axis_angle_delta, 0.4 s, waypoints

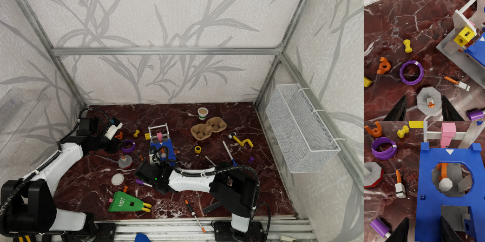R 256 43 91, 69 19 -70, 27 -96 0, 42. L 356 226 147, 51 -39 -77, -54 -84 6, 46. Camera -121 -72 892, 63 0 -78, -1 -100 0

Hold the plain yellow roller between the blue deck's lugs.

right position: -0.7 -3.6 4.6; rotation: 0.24 -0.81 0.53 4.0; gripper: 4.2
left position: 6.5 -1.0 -3.3; rotation: 0.52 0.63 0.58 12.2; gripper: 4.7
